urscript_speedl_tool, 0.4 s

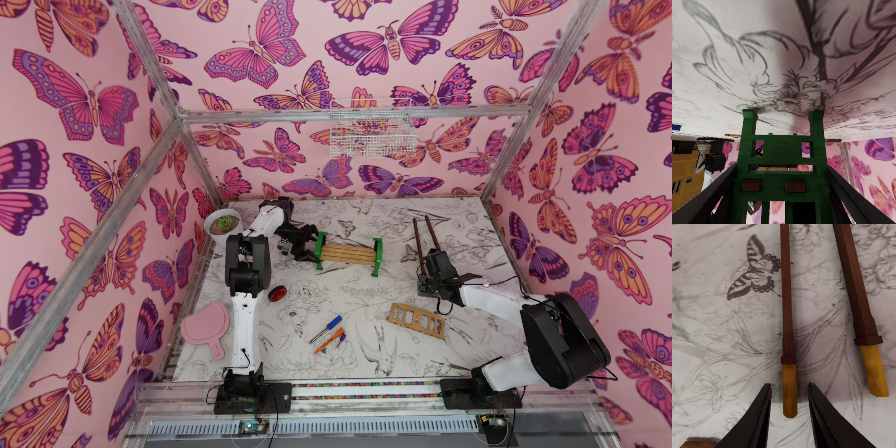R 292 854 440, 3 86 50, 100 1 -7, 37. L -75 822 559, 71 70 -10, 14 0 99, 80. Camera 887, -1 77 64, 100 2 0

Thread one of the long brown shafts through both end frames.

speedl(in_tool([-0.001, 0.000, 0.025, 0.00, 0.00, 0.00]), a=5) # right
rq_move(155) # right
speedl(in_tool([0.000, 0.001, 0.000, 0.00, 0.00, 0.00]), a=5) # left
rq_move(147) # left
